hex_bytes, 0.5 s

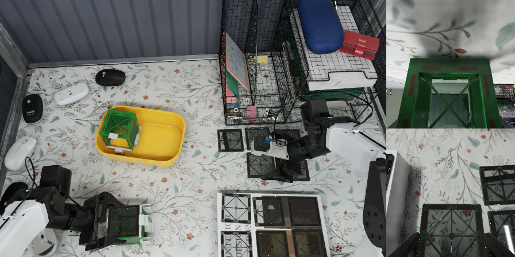R 181 813 345, -64 77 2, 3 0 100, 74. L -186 803 182, 72 70 3, -5 1 100, 77. Camera 864, -1 87 49, 100 1 0

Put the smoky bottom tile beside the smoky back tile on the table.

6DA87585D7F07FC7F04A78008008008008008009AB
